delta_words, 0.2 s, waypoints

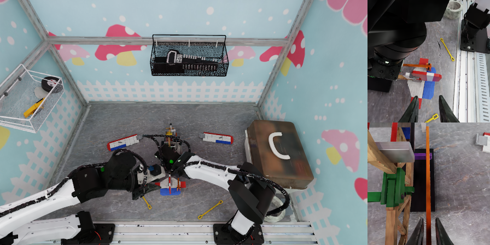R -21 787 406, -3 80 60, 100 -1 6, 17. L -92 678 250, 74 65 17, 22 0 -97, 27. Camera 883, 1 78 63, 100 -1 0

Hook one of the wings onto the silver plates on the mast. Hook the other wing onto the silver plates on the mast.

R left 1 up 3 away 2 tipaway 0 open 1 L tipaway 0 open 1
